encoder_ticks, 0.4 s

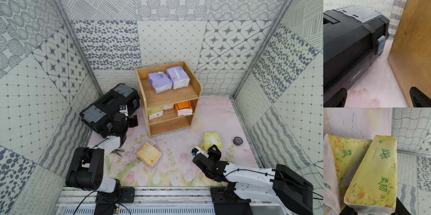R joints 54 64 15 -16 65 -28, 224 -253 90, 83 -38 -40, 37 -14 92, 40. L joints -6 84 38 22 -5 -6, 427 274 153, 90 -2 -43, 1 -100 8, 91. Camera -118 57 900, 64 0 -77, 0 -100 0
2666,2782,2220,1867,2784,1732,40,1977,3002,2478,2300,1997,1976,91

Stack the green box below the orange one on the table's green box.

2667,2782,2223,1867,2799,1732,22,1977,3002,2478,2300,1997,1976,91
